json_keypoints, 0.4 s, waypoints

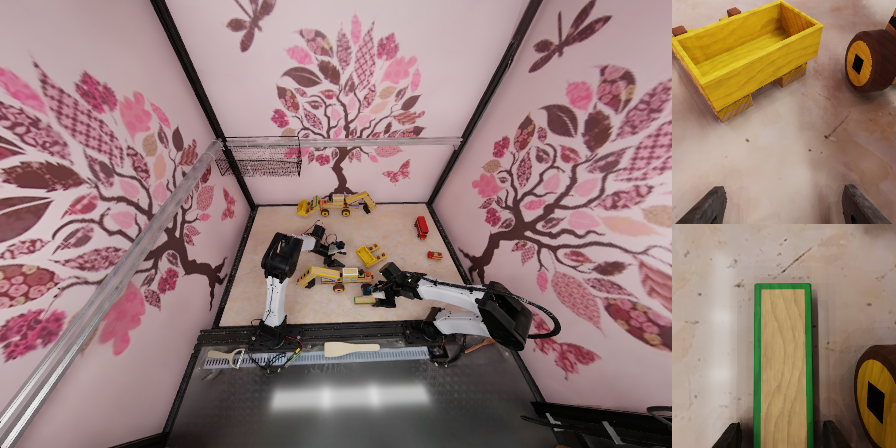R 129 -104 19, 1 49 -87, 100 -1 0, 44. L 334 23 26, -16 -85 -51, -98 18 0, 65. Camera -140 80 871, 64 -3 -77, -4 -100 0
{"right": {"points": [128.7, -163.4, 123.1, 97.3, -103.9, 18.7, 161.4, -104.4, 18.9]}, "left": {"points": [353.0, 124.6, 86.9, 292.5, 30.5, 26.2, 375.8, 15.1, 26.2]}}

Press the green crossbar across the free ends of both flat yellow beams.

{"right": {"points": [128.5, -163.5, 123.1, 118.9, -104.1, 18.8, 138.9, -104.2, 18.8]}, "left": {"points": [352.8, 124.6, 86.9, 292.5, 30.5, 26.1, 375.6, 15.2, 26.1]}}
